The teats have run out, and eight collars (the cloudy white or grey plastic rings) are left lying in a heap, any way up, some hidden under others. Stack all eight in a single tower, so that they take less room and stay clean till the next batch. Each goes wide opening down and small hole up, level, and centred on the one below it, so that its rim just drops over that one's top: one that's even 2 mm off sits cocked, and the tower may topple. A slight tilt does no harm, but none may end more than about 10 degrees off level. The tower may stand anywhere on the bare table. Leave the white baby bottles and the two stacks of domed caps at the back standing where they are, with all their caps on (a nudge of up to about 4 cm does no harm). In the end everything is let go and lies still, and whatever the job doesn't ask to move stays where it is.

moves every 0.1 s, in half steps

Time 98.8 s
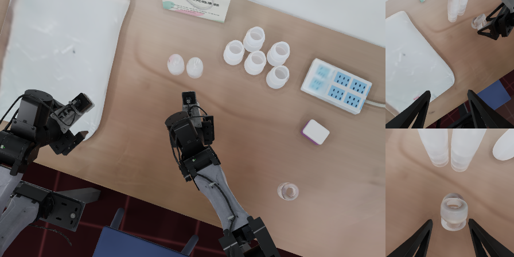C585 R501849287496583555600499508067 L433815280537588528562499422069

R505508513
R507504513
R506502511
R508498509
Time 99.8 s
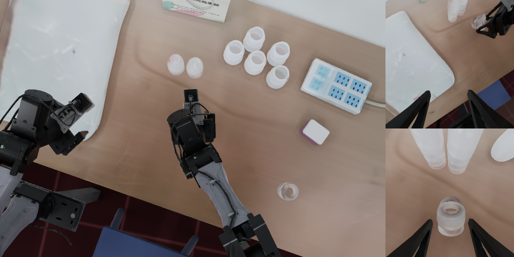C585 R502850288497583556600500507067 L433815280537588528562499422069

hold
hold
R498500498500498500465
R498500498500498500465
R498500498500498500481
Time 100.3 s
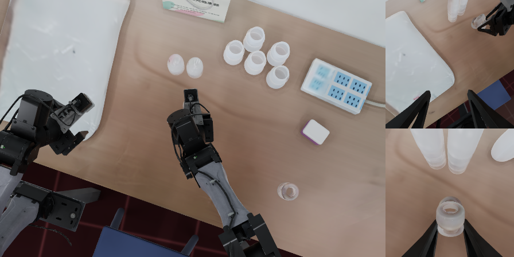C585 R502850288497583556600500507044 L433815280537588528562499422069

R498500498500498500490
R498502498500498500490
R498502498498498500490
R499488494
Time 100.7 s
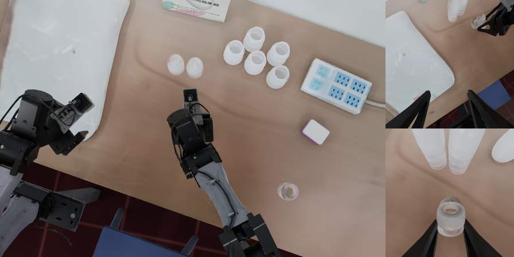C585 R502850288496583556600500508044 L433815280537588528562499422069

R500476488
R511454473496502499490
R521430459492502500490
R524422457492504500490
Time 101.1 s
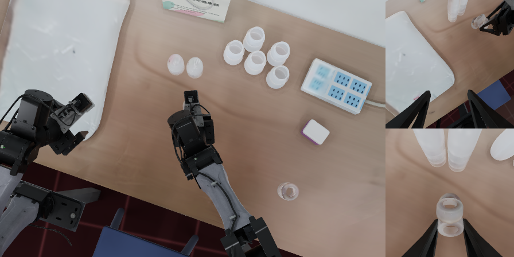C585 R503847286496584554600499508044 L433815280537588528562499422069

R535414450490506502490 L506504501500502502500
R548422442484508501490 L515506503499506504500
R562430431478508500490 L521508504499508504500
R550446441482508500490 L518506507501506504500
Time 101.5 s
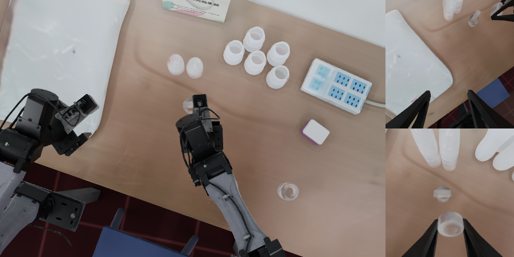C585 R508837281497586550600500506044 L436816279537589524559497419069

R555456438480508502490 L527504515503508506500
R560464431478506500490 L542506518504512509500
R569466425476508501490 L551510523502516510500
R578468420476508501490 L558508527504514509500
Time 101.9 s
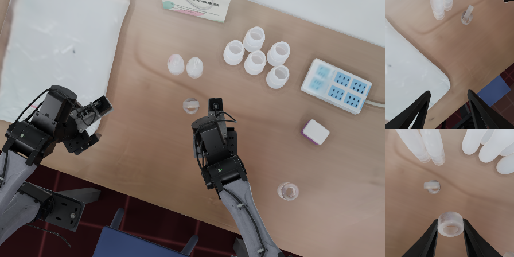C585 R517832276498589545600502502044 L442819279536592519550498414069

R579476413473504499490 L561508531506512509500
R581486405469504498490 L567508530506514509500
R584494398467502496490 L571512531506514509500
R581496395467502498490 L573512531506514509500
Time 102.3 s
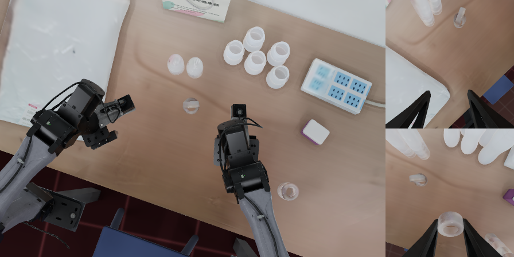C585 R529827269499592538600502497044 L453822281533593514540499408069

R579494393467500498490 L575514530506514509500
R556498410471498499490 L554506526505508505500
R554500410471498499490 L554508526505508505500
R555502406469498500490 L560512527505510507500
